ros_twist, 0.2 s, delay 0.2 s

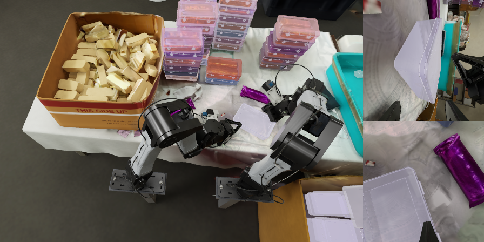R 311 -281 77, 42 38 -82, 66 -75 -1, 0. L 233 -170 43, 50 -81 -30, 17 -25 95, 51. Camera -164 32 839, 46 2 -89, 7 -100 1

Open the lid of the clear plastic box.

right_twist: {linear: {x: 0.000, y: 0.003, z: 0.001}, angular: {x: 0.02, y: -0.01, z: 0.00}}
right_gripper: {position: 0.000}
left_twist: {linear: {x: 0.001, y: 0.001, z: -0.002}, angular: {x: 0.00, y: 0.00, z: 0.00}}
left_gripper: {position: 0.050}
